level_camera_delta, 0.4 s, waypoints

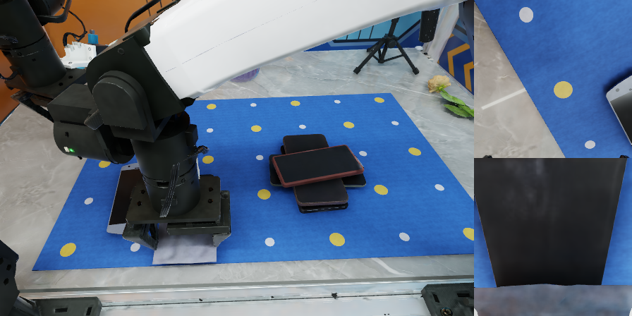R -80 351 202, -2 100 -6, 100 2 4, 78. L -279 284 385, 3 100 7, 92 0 -40, 80. Camera 392, -2 70 72, 100 3 0

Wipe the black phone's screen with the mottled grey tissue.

R497516501500500501489 L500500500500500500499
